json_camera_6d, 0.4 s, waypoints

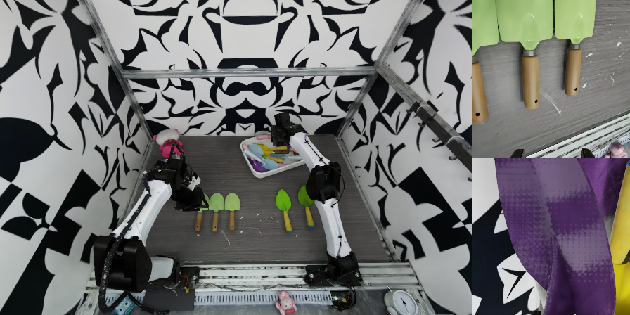R 202 -111 1060, -9 -4 100, 4 100 4, 17. L -134 193 784, 48 53 70, 88 -32 -35, 38. Camera 884, 0 -63 -78
{"right": {"position": [0.202, -0.111, 1.060], "rotation": [0.995, -0.045, 0.084, 0.042, 0.998, 0.043], "gripper": 0.017}, "left": {"position": [-0.134, 0.193, 0.784], "rotation": [-0.043, -0.785, 0.618, 0.879, -0.324, -0.351], "gripper": 0.038}}

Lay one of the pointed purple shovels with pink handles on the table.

{"right": {"position": [0.200, -0.128, 1.037], "rotation": [0.995, -0.036, 0.089, 0.028, 0.995, 0.091], "gripper": 0.000}, "left": {"position": [-0.117, 0.175, 0.778], "rotation": [-0.005, -0.774, 0.633, 0.793, -0.389, -0.470], "gripper": 0.038}}
